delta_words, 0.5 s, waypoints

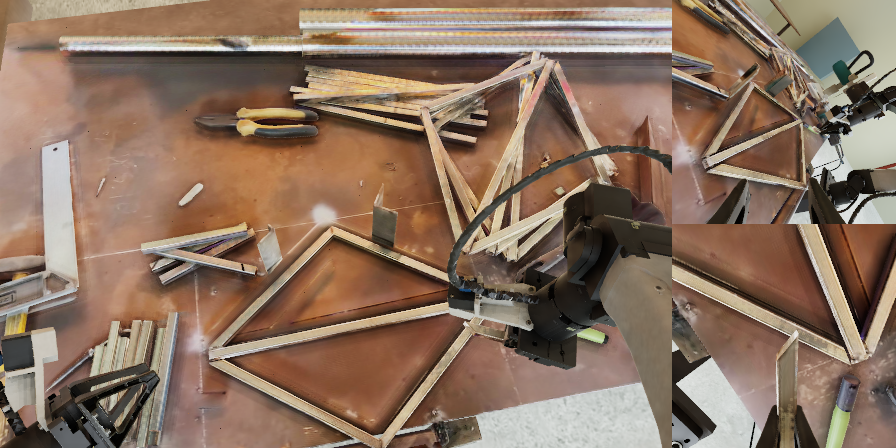R 220 631 176, -18 98 0, 26 5 96, 11. L -207 561 112, 71 17 68, 53 -77 -35, 42. Camera 702, 0 88 47, 100 0 0

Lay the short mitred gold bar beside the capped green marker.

R right 60 down 21 near 8 tipaway 2 cw 5 tipright 1 close 11 L right 0 open 1
